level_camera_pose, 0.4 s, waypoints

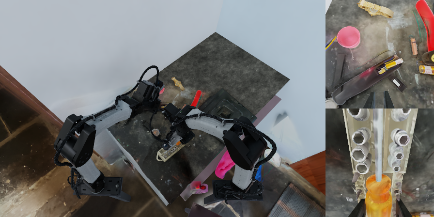R 73 891 330, 0 100 1, -65 0 76, 37. L -45 816 491, 38 77 52, 82 -3 -57, 11. Camera 936, -2 87 49, 100 2 0
R518723332500600501435500576037 L489704373538577552582497443011

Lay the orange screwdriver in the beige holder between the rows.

R518705332500600500435500576060
